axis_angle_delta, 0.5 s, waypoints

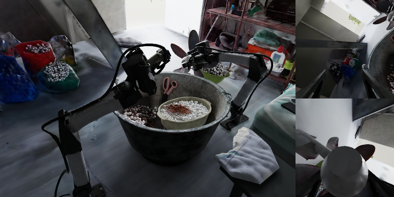R 410 -443 271, 86 -9 -50, 50 13 85, 91. L 95 141 564, 93 -37 8, -11 -47 -87, 80. Camera -609 543 935, 69 -44 -58, -53 -85 0

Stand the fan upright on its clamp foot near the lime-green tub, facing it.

right position: -1.3 0.3 -0.3; rotation: -0.03 0.96 0.27 1.8; gripper: 9.2
left position: 0.0 0.0 0.0; rotation: -0.35 -0.31 -0.89 0.2; gripper: 8.0
